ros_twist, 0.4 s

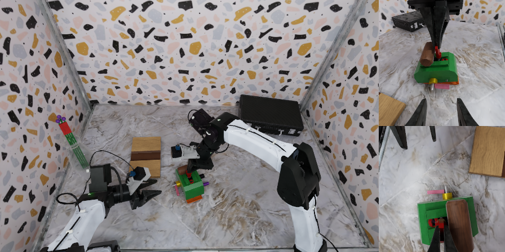R 284 58 138, -18 47 -87, 97 22 -8, 5. L 222 176 123, 36 -88 -32, -92 -39 3, 39. Camera -136 88 848, 66 -4 -75, -2 -100 3

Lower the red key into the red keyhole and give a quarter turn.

right_twist: {linear: {x: -0.004, y: 0.003, z: -0.021}, angular: {x: 0.03, y: -0.01, z: 0.03}}
right_gripper: {position: 0.000}
left_twist: {linear: {x: 0.000, y: 0.000, z: 0.000}, angular: {x: 0.00, y: 0.00, z: 0.00}}
left_gripper: {position: 0.040}
